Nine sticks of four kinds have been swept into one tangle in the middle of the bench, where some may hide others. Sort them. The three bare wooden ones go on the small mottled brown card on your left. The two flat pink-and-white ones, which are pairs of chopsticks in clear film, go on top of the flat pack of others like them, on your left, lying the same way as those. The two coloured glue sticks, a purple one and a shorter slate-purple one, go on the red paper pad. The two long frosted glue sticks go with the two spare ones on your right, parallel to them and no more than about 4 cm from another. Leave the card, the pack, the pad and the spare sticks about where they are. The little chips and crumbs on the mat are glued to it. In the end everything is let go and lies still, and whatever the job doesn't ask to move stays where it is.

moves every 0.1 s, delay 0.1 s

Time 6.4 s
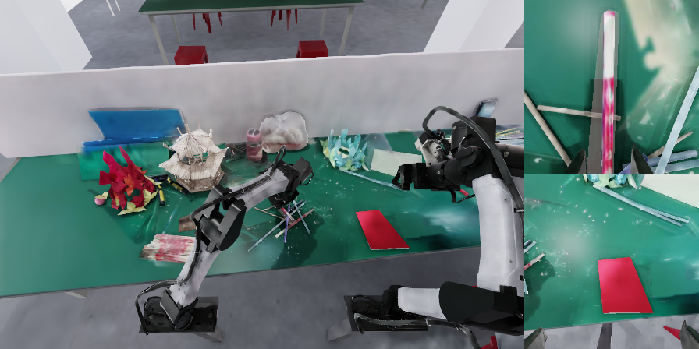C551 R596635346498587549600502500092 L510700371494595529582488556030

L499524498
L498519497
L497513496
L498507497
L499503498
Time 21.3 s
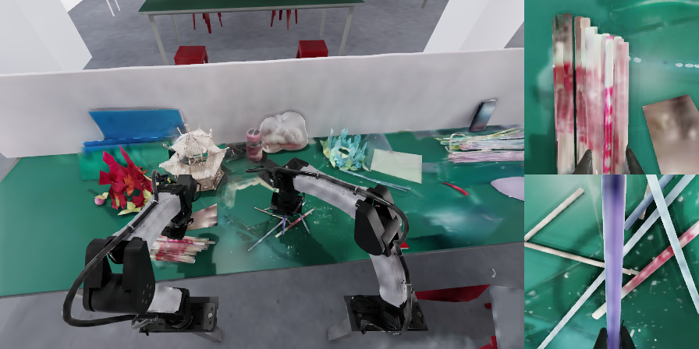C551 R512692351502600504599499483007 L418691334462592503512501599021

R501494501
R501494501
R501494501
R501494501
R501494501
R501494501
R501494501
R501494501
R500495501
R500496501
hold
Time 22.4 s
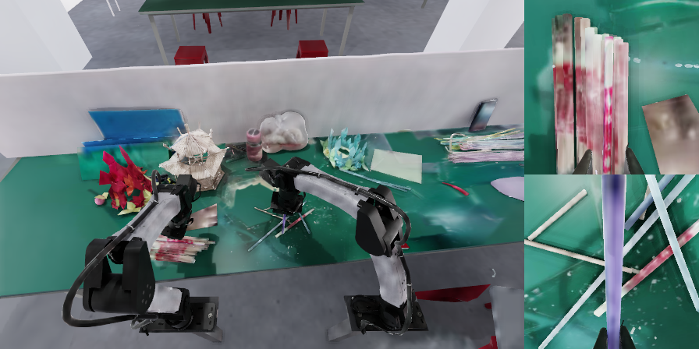C551 R512690351501600505599500483007 L418690335462592503512501599021

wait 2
R506500501500499500500
R513500500
R527500498499496500500 L505500502500501499500
R541504495497494499500 L510500503
R541507498497494499500 L511501504500502498500
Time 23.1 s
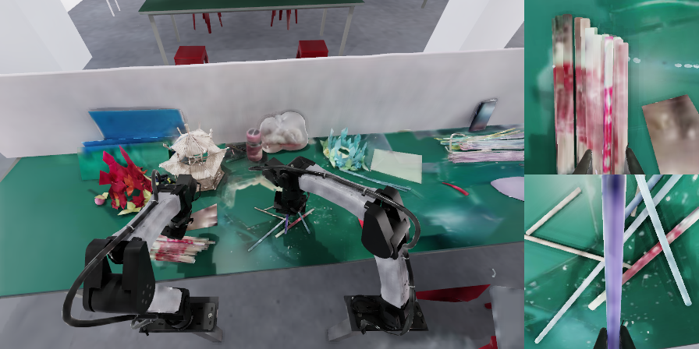C551 R516688350500600505599501484007 L418690335462592504512501599021

R541509497496493499500 L520503506500503496500
R541510494496492499500 L528504508499503495500
R545511493495491500500 L536505509498504493500
R536509494496493500500 L530507507497502494500
R535509494495492501500 L534508507497502493500
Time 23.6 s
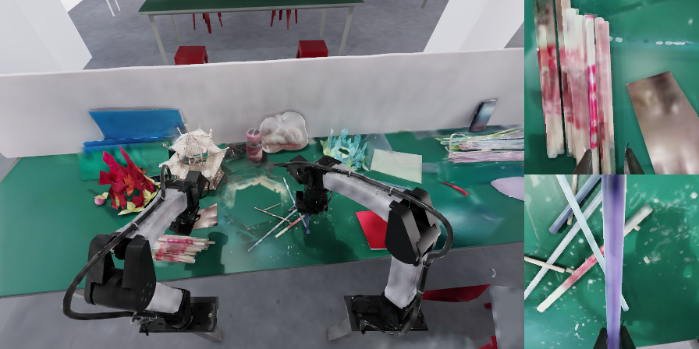C551 R533687350501600504599499489007 L425689338464593507517499599021

R536510492495491501500 L540508509497503492500
R543511491494491501500 L547509511497504490500
R534510493495492501500 L538509507496502491500
R533510493495491502500 L538509506496502491500
R535511491495491502500 L542508507495503491500
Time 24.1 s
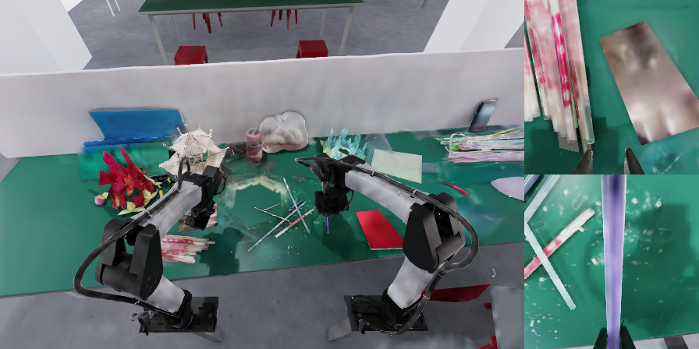C551 R549687350502600503600498496007 L438689343472596508522498598021

R542511490495491501500 L548508509495505491500
R532510492495491502500 L540509505495503492500
R532510492495491502500 L539510504495503492500
R535511491494490502500 L542509505495503492500
R542511489494490501500 L548510508495504491500
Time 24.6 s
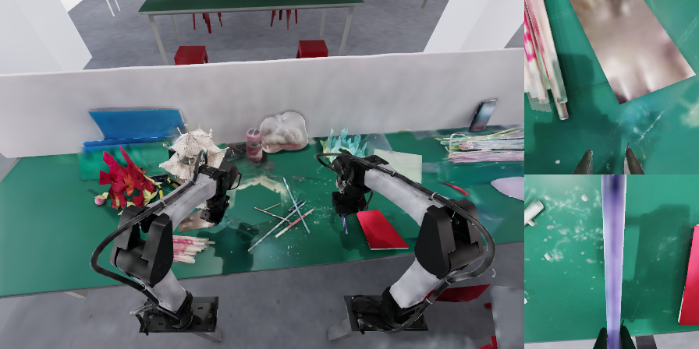C551 R562687349502600501600498502007 L451689348480598508527497596021

R532510489495491502500 L539510504494503492500
R532511488494490502500 L539510503494503492500
R535511487494490502500 L542510505494504492500
R542511487493490502500 L549510507494505491500
R532511488494491502500 L539511502493504493500
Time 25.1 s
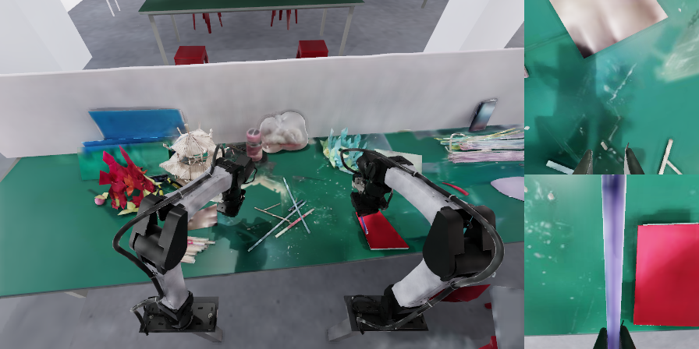C551 R579687349502600500600498509007 L467689354490599508532496594021

R530512488494491502500 L539511502493504493500
R531513487494490502500 L543511503493504492500
R538514486494491502500 L550511506493505491500
R528514487494491502500 L540512501493505493500
R523519488494492501500 L539514501493504493500
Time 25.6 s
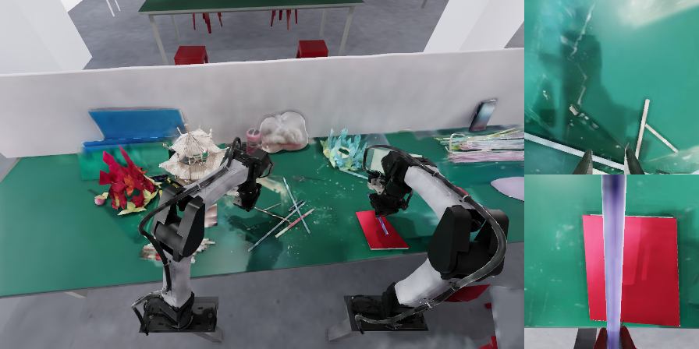C551 R594687348502600499599498515007 L482689359498600506538495592021

R519524488494492501500 L542515502492505493500
R520527487493494501500 L546517504492505493500
R515534490493495502500 L541524500492505494500
R508538491493496502500 L533527498493504494500
R503539489492497503500 L526526496493503495500
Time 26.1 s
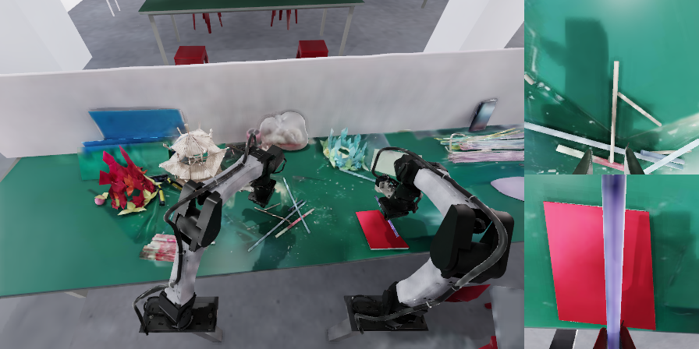C551 R602691347503600499598497521007 L495692363505600502542496590021

R501536488493498503500 L519524496495502496500
R501533489494499503500 L515522495496502497500
R500531488493499503500 L512521493496502498500
R500529488493499503500 L509523490494502499500
R499527489493499503500 L507525489494502500500
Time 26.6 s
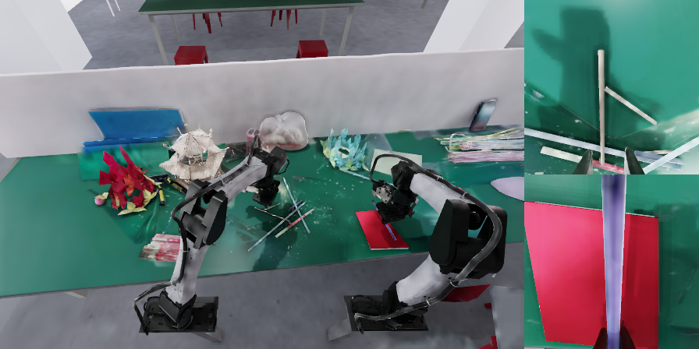C551 R602698347503600499597497523007 L499695365509600502543494590021

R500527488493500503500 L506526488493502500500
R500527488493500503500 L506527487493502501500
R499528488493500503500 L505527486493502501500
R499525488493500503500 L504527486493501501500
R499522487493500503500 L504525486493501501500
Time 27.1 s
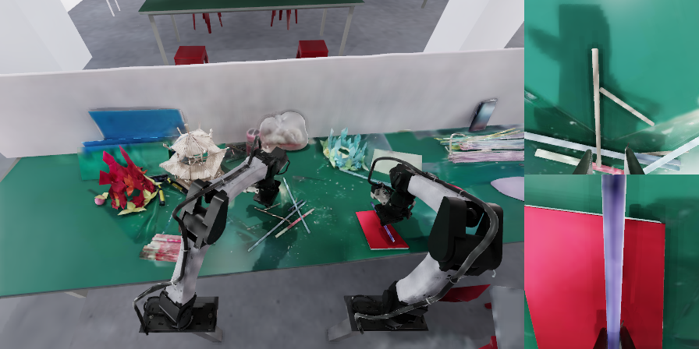C551 R602701347503600498597498523007 L500696366509600503543493590021

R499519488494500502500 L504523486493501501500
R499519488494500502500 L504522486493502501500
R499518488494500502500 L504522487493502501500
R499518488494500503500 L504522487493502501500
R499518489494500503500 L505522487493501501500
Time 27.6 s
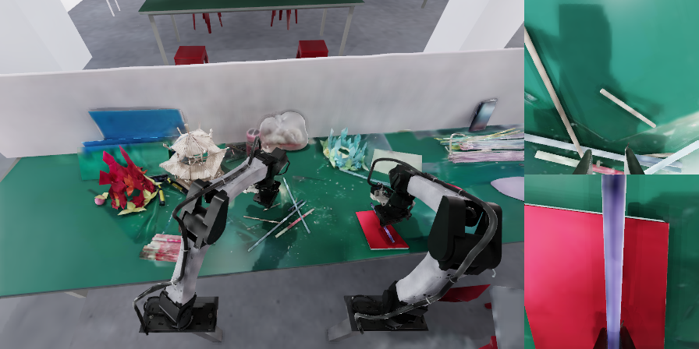C551 R602702347503600498597498523007 L499696366509600503543494590021

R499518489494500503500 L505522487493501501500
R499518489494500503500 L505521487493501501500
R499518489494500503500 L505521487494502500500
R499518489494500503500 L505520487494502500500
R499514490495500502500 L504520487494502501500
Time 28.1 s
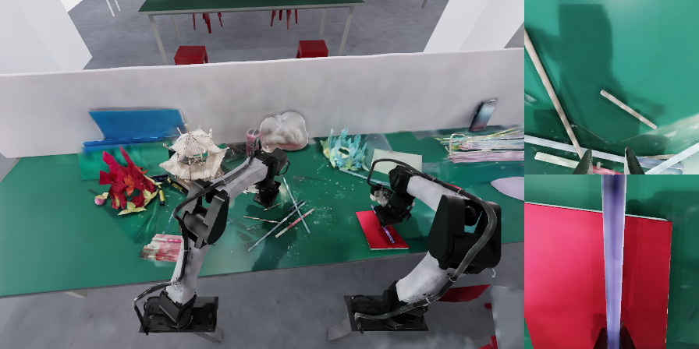C551 R603704346503600496597498523007 L499697366509600502543494590021

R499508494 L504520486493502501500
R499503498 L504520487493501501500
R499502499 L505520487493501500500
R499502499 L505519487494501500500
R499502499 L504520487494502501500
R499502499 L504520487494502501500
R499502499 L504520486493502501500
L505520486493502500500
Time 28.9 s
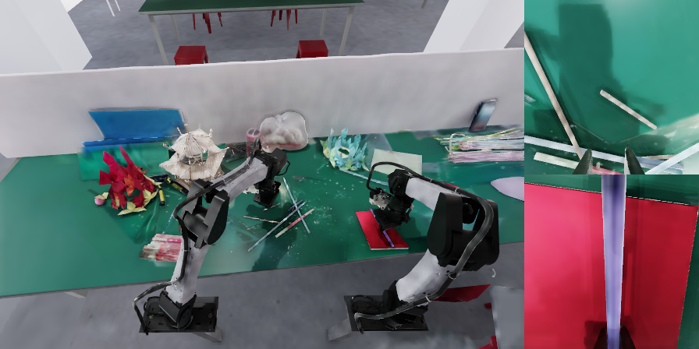C551 R603706344502600493597500523007 L500697366509600503543494590021

L505520486493501500500
L504520486494501501500
L504520487494501501500
L504520487494502501500
L504519487493502500500
L504519487493502500500
L504519487494501500500
L504519487494501501500
L504520487494501501500
L504519487494502501500
L504519487494502500500
R500500500500500501514 L507515490494502500500
R500500500500500501513 L509511492493501501500
R501500501500500500507 L508505493494501501500
R504500501 L509500494496500500500
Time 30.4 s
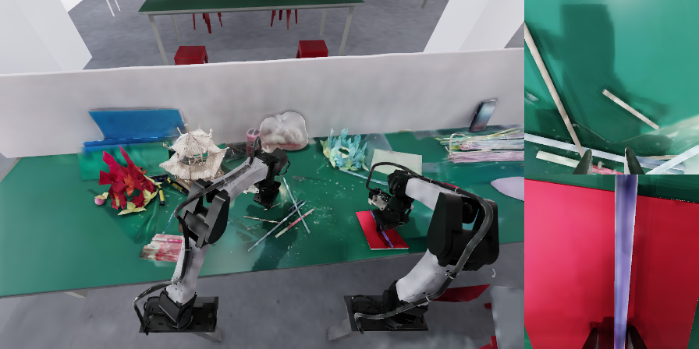C551 R601706344499600492597503523019 L499697365508600501543495590021

R504500501 L502503488496497501500
R505500501 L496507483496493502500
R505496503 L487511476496488504500
R505491505 L480511471497484506500
R506480507 L484511477499485504500
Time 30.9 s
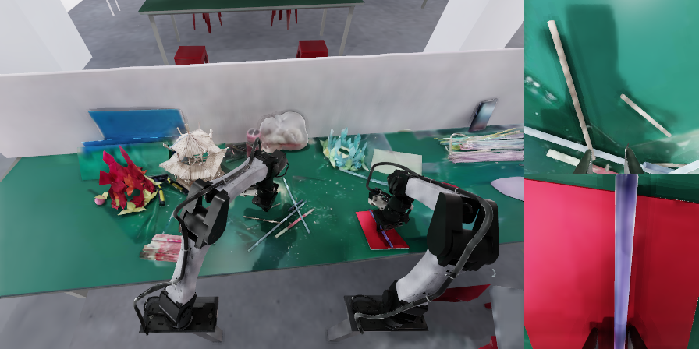C551 R601706344499600492597503523019 L496697362505600498536500593021

R507472510502500497500 L489512482500488503500
R507471513503500497500 L494513486499492502500
R507472512504500497500 L497512487498496502500
R507472510504500497500 L500509490
R506473509505500497500 L501507491
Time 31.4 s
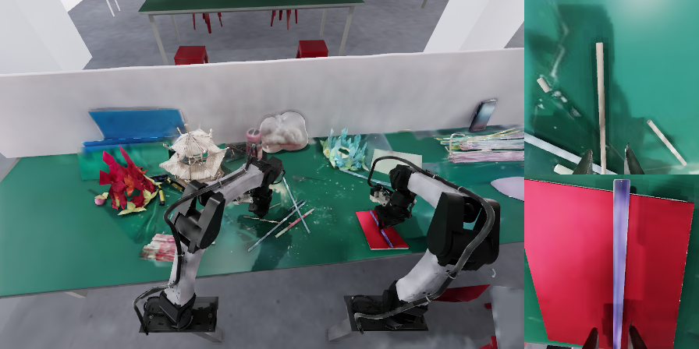C551 R601701344498599489597504523019 L492700358501600499524501597021

R506473509505500497500 L502507491
R506473509505500496500 L502508490
R506475510506500496500 L502507490
R506475509506500496500 L501507490
R506474508506500496500 L502505490
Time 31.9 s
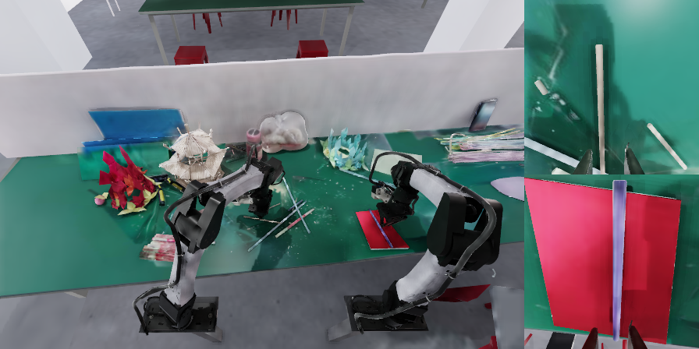C551 R601697344498599488597505523019 L492701358501600499524501597021

R506474508506500496500 L502505491
R506476509506500496500 L502505491
R506479508506500496500 L502505491
R506482508506500496500 L502505491
R505482507506500497500 L502505491
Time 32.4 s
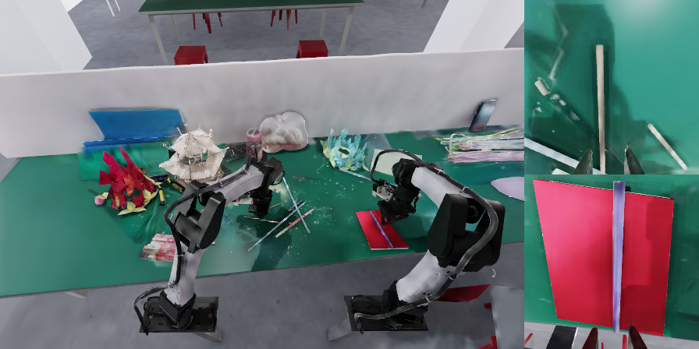C551 R602695345498599488597505523019 L492701358501600499524501597021

R505482507506500497500 L502504492
R505482507506500497500 L502501495
R505483507505500497500 L502500497
R505483507505500497500 L501499498
R505485506505500497500 L501499498
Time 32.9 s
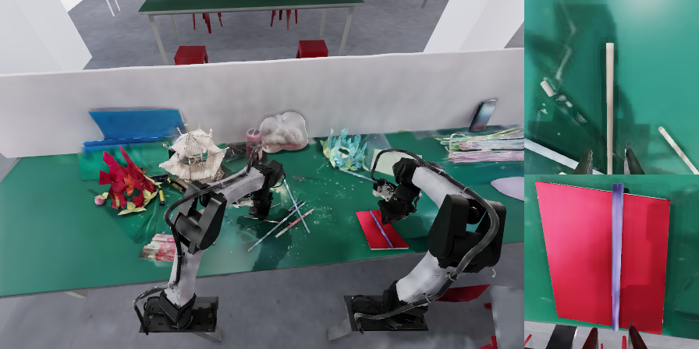C551 R602694345498599490597504523019 L492702356500600498524502597021

R504488504503500497500 L501500498
R504489504503500497500 L501500498
R504489504503500497500 L501500498
R504489504503500497500 L501500498
R504489504503500497500 L501500498
R504489504503500497500 L502500499
R503491504503500498500 L502500499
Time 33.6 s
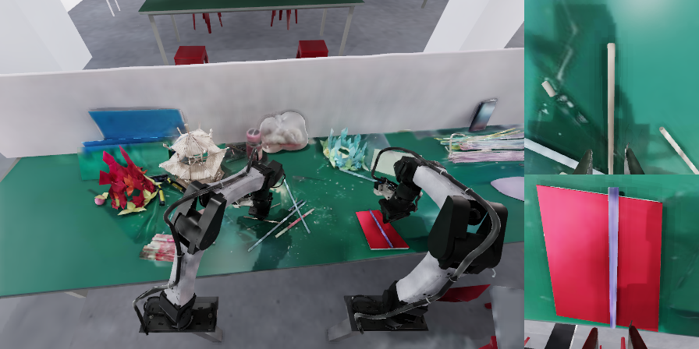C551 R602692346500600491597502523019 L492702356500600498524502597021

R502495502 L502500499
L502500499
L502500499
L502500499
hold
L502507499
L503514499
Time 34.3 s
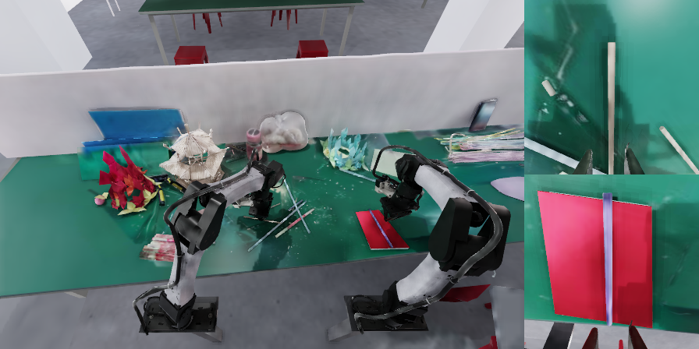C551 R603690347501600493597501523019 L492702356500600498524502597021

L501519497
L499521496
L497521495
L496522494497499502500
L496518494497499502495
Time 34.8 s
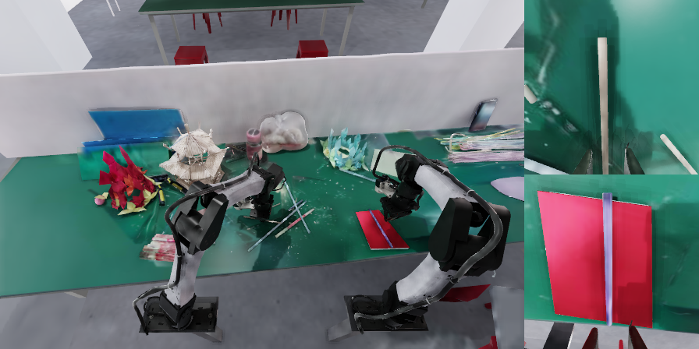C551 R603690347501600493597501523019 L493707357502600501524498597021

L496514495497500502495
L497511496497500502491
L498510497497500502492
L498510497497500502494
L498510497497500502495
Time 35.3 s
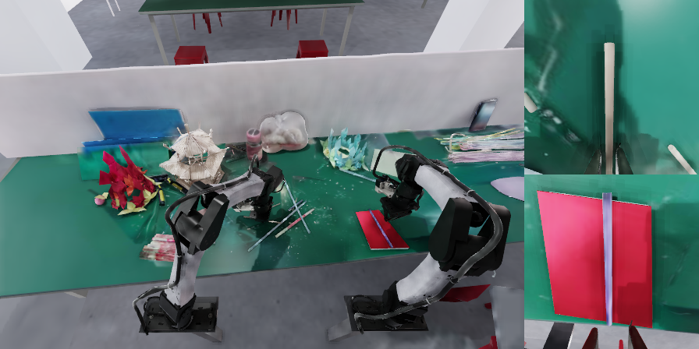C551 R603690347501600493597501523019 L493708356502600501524499597008

L498510497497500502495
L498510497497500502500
L498510497498500502500
L498509497
L499505499498500502506
L501500501498500502500
L504486504
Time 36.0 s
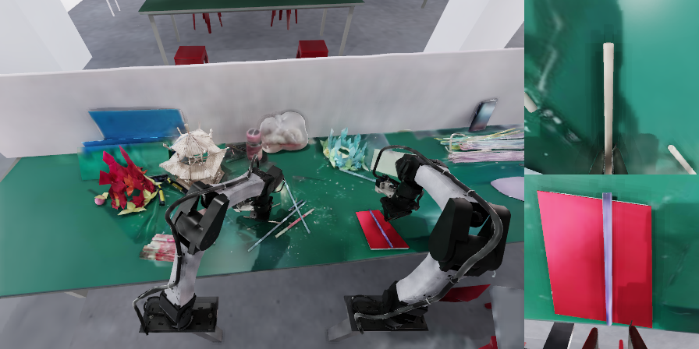C551 R603690346501600493597501523019 L493708356502600500523499597004

L505472507
L507460510
L508455511503501498500
L505464508502501498500
L505472508503500497500
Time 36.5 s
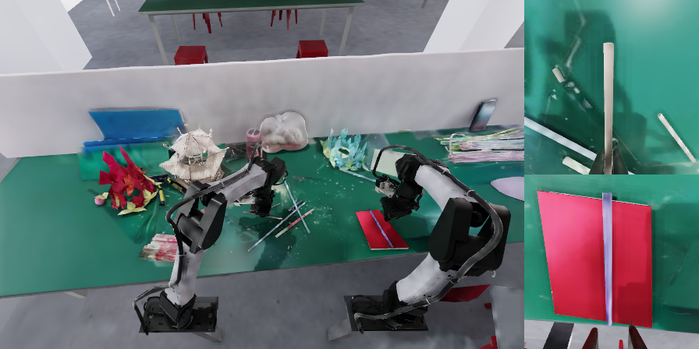C551 R603690347501600493597501523019 L493697356499600496523504597004

L504482506503500498500
L503487505503500498500
L502489505503501498500
L502490505503501498500
L502490505503501498500
L502490505503500498500
L502490504502500498500
L502490504
L502490505503501498500
L502490505503501498500
L502490505503501498500
L502490505503500498500
L502490505503500498500
L502490505503500498500
L502490505503501498500
L502490504
L502490504
L502490504
L502490504
L502490504
L502490504
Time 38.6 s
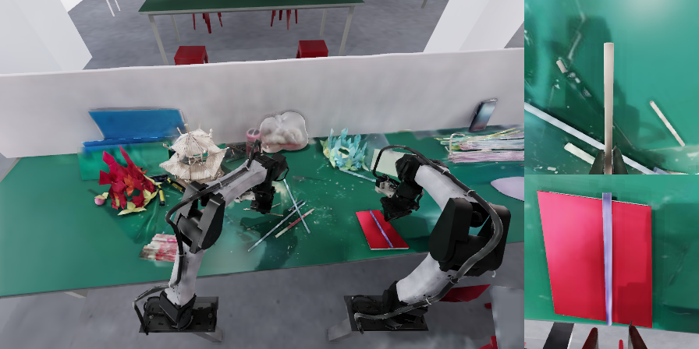C551 R603690347501600493597501523019 L494694357500600497523503597004

L501492503
L501493502
L500495501
L500497501
L500498501
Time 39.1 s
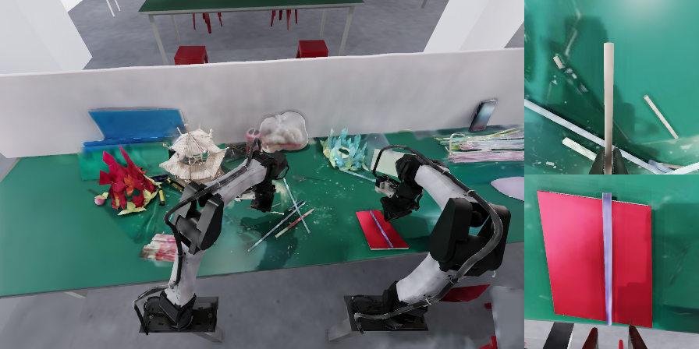C551 R603690347501600493597501523019 L494692357501600498523501597004

L500498501
L494498501500499500500
L488498501500497500500
R495500502 L474498501500494501500
R491500504501500500500 L459500499499490501500
R489500505 L458504499499490502500
R480501509502500501500 L456506498498489502500
R472501514503500501500 L456508497498489503500
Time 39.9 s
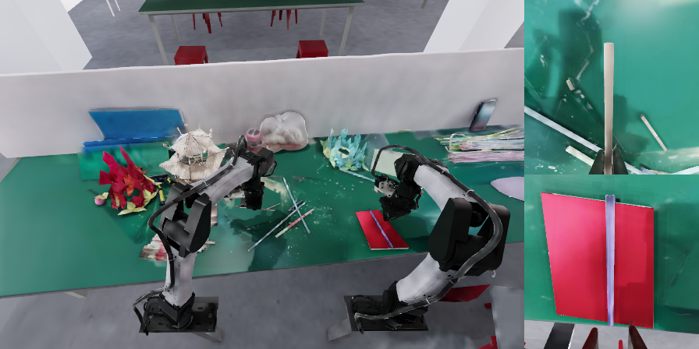C551 R602690347501600493597500524019 L485690358502600500515500599004

R467501516504501502500 L451508497498488503500
R473501513503502502500 L460507498498490503500
R469503516504503502500 L460507497498491503500
R462504519505503503500 L457508497498490503500
R455505522505502504500 L450509496498488504500
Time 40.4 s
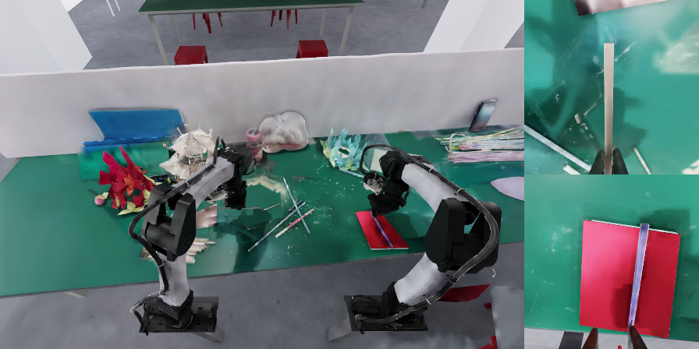C551 R592689351502600498597499526019 L470689358502600500501500600004

R463506517503503504500 L459508497499491503500
R463508517502503504500 L460508496498492504500
R460510518501503504500 L457508495498492504500
R454511520502502504500 L450509495497490504500
R462511515501503504500 L459508495498492503500
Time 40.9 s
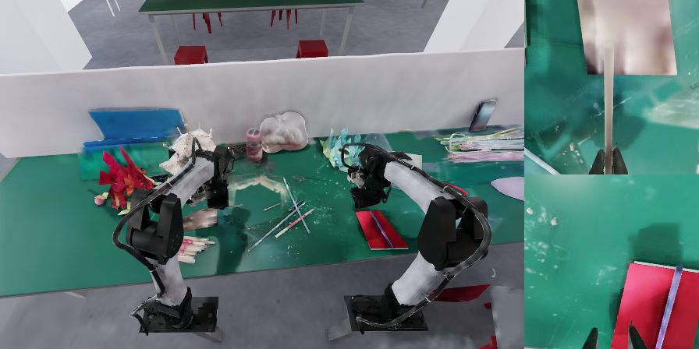C551 R580688357501600505596498527019 L456689359501600500488500599004

R462511515501503504506 L462510495498493503500
R460511517501503504506 L462512494497493503500
R453511520502502504500 L457514494497492503500
R462511514500502503500 L465513494497494503500
R463511514500503503500 L473515492497496503500
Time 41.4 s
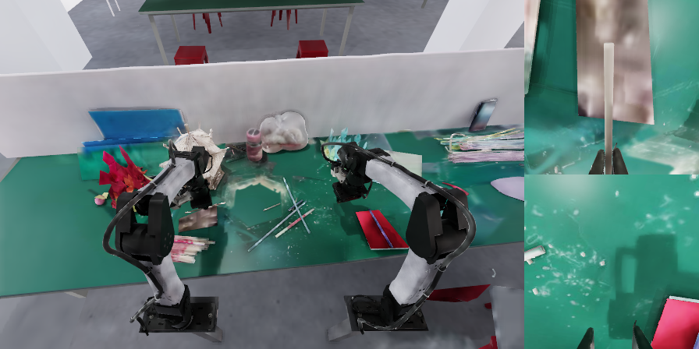C551 R564689365498599511596499528024 L440690359501600500473500596004

R460512516501503503500 L478519492497498503500
R454513518502502503500 L477522492497497503500
R463513513501502502500 L480520491496498503500
R464513513501502502500 L486522491496499503500
R461513516501502502500 L490527491496500503500
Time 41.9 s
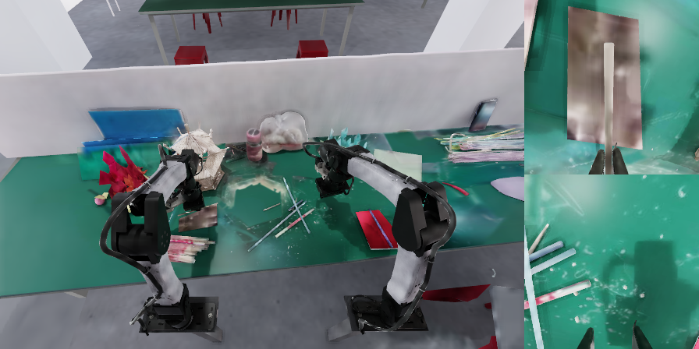C551 R550689371495599516596501528024 L433694360500600502469498595004

R455513519502502502500 L492531489495500503500
R464515514 L492528488494500502500
R466516514501502501500 L492529488493499502500
R465517516502502500500 L492531489493499502500
R462518516503502500500 L492533487493499502500
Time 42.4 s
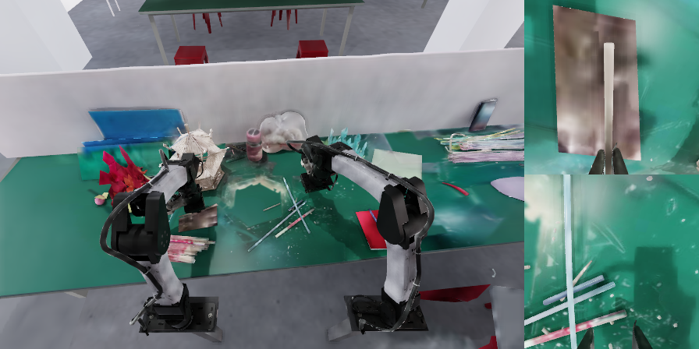C551 R536689378491598520596503528024 L433698361500600504469496595004

R469518510 L492531486492500502500
R476521508 L492527486492500502500
R481523508500502499500 L493525487493500502500
R482525507 L493524487493499502500
R483525504500501499500 L493524487493499502500
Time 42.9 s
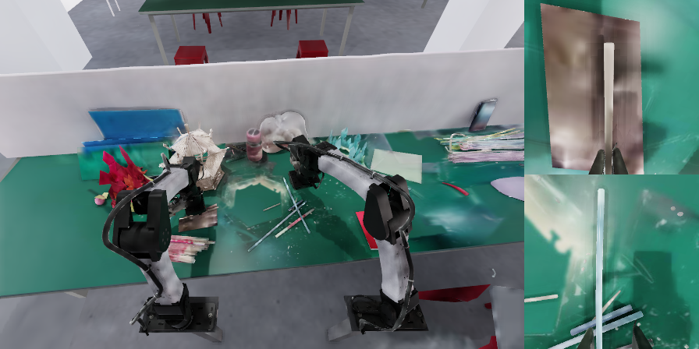C551 R526691382490597524596503528024 L433702361500600504469496595004

R486521503 L493522487493500502500
R490521501 L493521486492499502500
R493524499 L493520487493499502500
R493527498498501498500 L493520487493499502500
R494530496497501498500 L493519487493499502500
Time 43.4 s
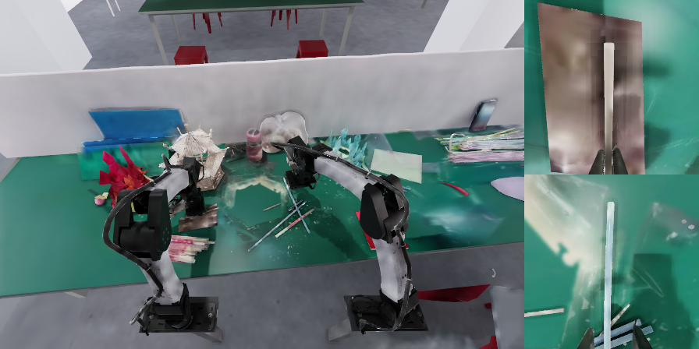C551 R523692385488596527596504528024 L433703361500600504469496595004

R495530494496501497500 L493519487493499502500
R497532492495501497500 L493519487493499502500
R498534491494500496500 L493519487493499502500
R498532490494500496500 L493519487493499502500
R498531490494500496500 L494516489494500502500
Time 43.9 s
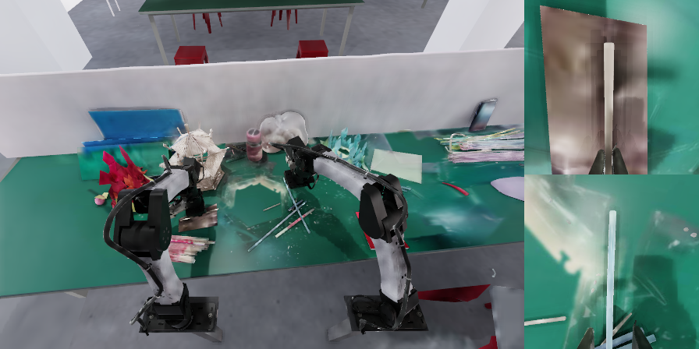C551 R523693386488595528596504527024 L433705359499600502469498595004

R498529490495500497500 L496509494497500502500
R498528490495500497500 L498503498
R498528490495500497500 L498502499
R497526491495500497500 L499502499
R497526491495500497500 L499501499
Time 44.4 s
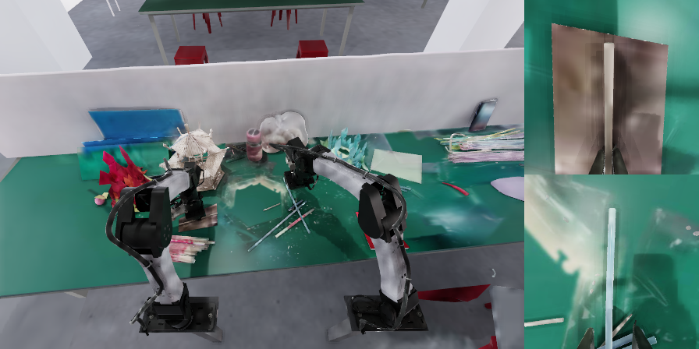C551 R523694386488595528596504527024 L431708358498600498468501595004

R497526491495500497500 L499501499
R498526491495500497500 L499502499
R497526491495500497500 L499502499
R498523491496500497500 L499501499
R499519493497501498500 L499502499
R499517494497501498500 L499502499
R499516494497501498500 L499501499
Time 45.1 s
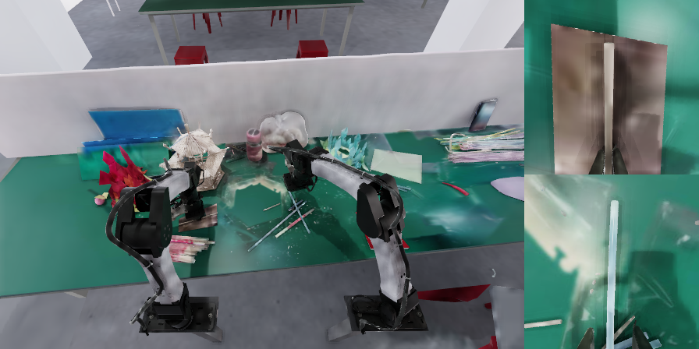C551 R522697385489596526596504528024 L431708358498600498468501595004

R499516494497501498500 L499501499
R499516494497501498500 L499502499
R499515494497501498500 L499502499
R499516494497500498500 L499501499
R499516494497500498500 L499502499
R499516494497500498500 L499501499
R499516494497500498500 L499501499
R499516494497500498500 L499502499
R499514495497500498500 L499502499
R500510496 L499501499
R500504499 L499501499
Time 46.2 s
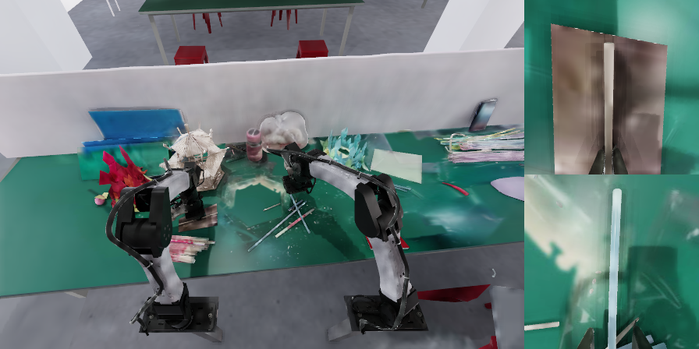C551 R522700384490596524596503528024 L431708358498600498468501595004

L499502499
L499501499
L499501499
L499501499
R500508499 L499502499
R499516499500499500500 L499501499
R499521497 L499501499
R500523496 L500502499
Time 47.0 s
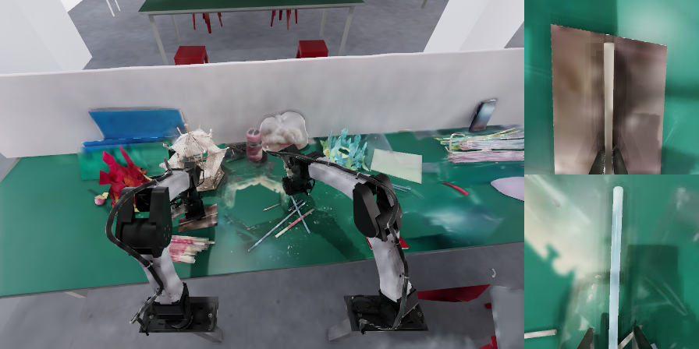C551 R522703384490596525596503528024 L431708358498600498468501595004

R501519495 L500501499
R502513496 L500501499
R501507497 L499502499
R501504497 L500501499
R502504496499499499495 L500501499499500500514
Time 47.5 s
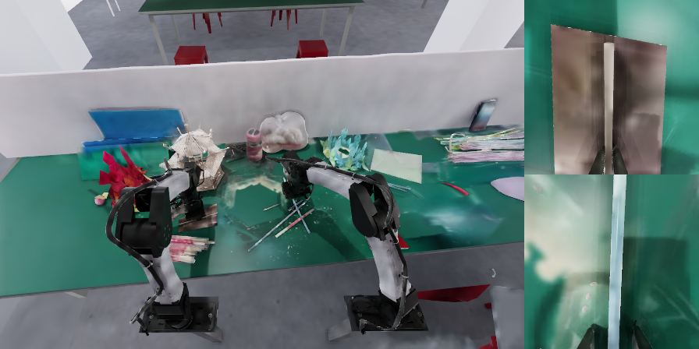C551 R522708383490596524596503528024 L431708358498600498468501595004

R502504496499499499495 L500501499499500500513
R501504496499499500491 L500501499499500500507
R500504496499499500491
R499504495498498501492
R499504494498498501494
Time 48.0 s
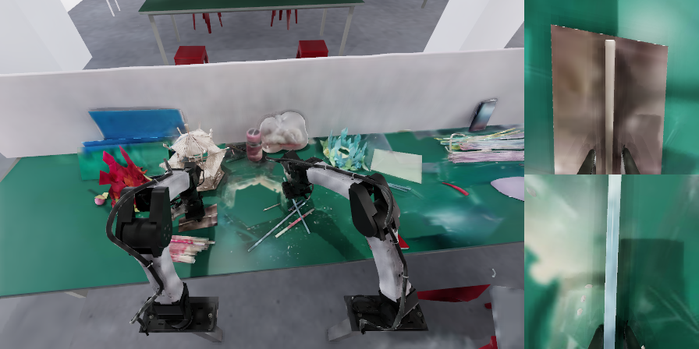C551 R522708384492596526596501527012 L431708358498600498468501595016

R499504494498498501495
R499504494498498501495
R499504494498498501495
R499504494498498501506
R497500496498498501500 L499495503
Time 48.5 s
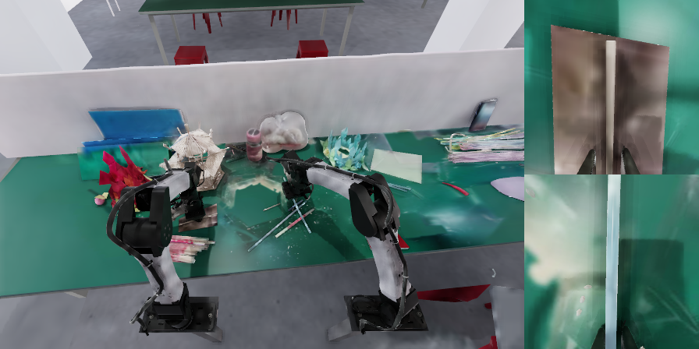C551 R522708384492596526596501527009 L431708358498600498468501595016

R496495498498498501500 L500490504
R495482500498498501500 L500478507
R492469504 L500466512
R491458507500498503500 L500459513504501500500
R490453509503498504500 L500456511505501500500
